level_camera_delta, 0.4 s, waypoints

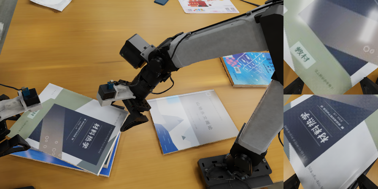R -26 501 298, -55 76 -34, -50 3 87, 95. L -268 498 232, 33 93 17, 51 -2 -86, 95. Camera 567, 8 80 60, 100 -9 0

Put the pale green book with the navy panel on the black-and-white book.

R474479515509490505500 L520494498493494506500
